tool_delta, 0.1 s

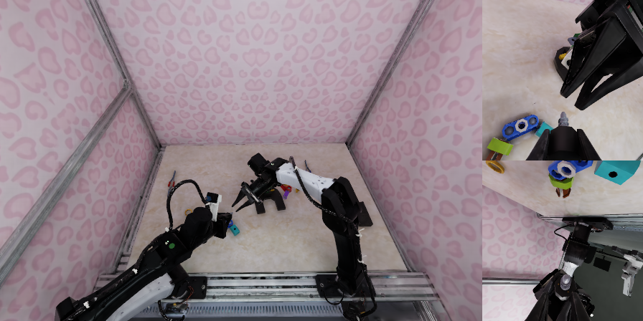R -26 703 374, -75 44 -49, 64 30 -71, 21. L -63 702 333, 52 54 66, 85 -36 -38, 25. Camera 872, -1 75 66, 100 1 0

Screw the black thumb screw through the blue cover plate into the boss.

R499502487499498501499 L504501499500502499475
